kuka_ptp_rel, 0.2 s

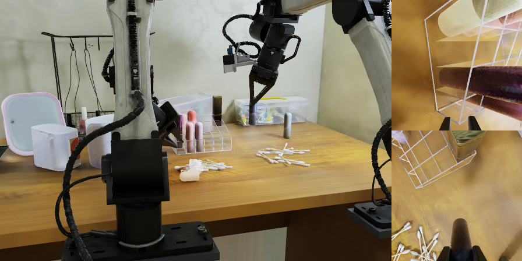R joints 9 123 113 -69 -15 -55, 449 -111 126, 15 28 -95, 91 -41 2, 19. L joints -3 106 54 -5 36 -19, 398 107 38, 41 -61 -68, -7 -76 64, 15. Camera -484 261 292, 94 -22 -25, -22 -97 0

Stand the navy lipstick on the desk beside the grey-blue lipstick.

R: PTP_REL {A1 -2.78, A2 1.24, A3 1.53, A4 -0.16, A5 -0.39, A6 -1.86}
R: GRIP(15.5)
L: GRIP(13.7)
